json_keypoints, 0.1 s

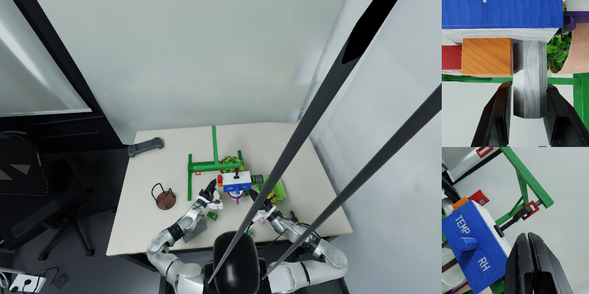R 295 -93 281, 76 61 24, 16 -53 83, 0. L 393 49 190, 85 -53 1, 0 -3 -100, 24. Camera -59 41 1023, 62 -3 -78, -6 -100 -1
{"right": {"points": [204.5, -165.6, 251.9, 293.6, -87.4, 272.8, 296.8, -98.1, 289.4]}, "left": {"points": [291.0, 112.6, 187.8, 392.6, 48.3, 167.5, 392.6, 49.4, 211.5]}}

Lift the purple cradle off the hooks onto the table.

{"right": {"points": [204.4, -165.7, 251.8, 293.5, -87.4, 272.6, 296.8, -98.1, 289.2]}, "left": {"points": [285.6, 112.4, 187.9, 387.4, 48.7, 179.6, 387.4, 49.2, 199.6]}}
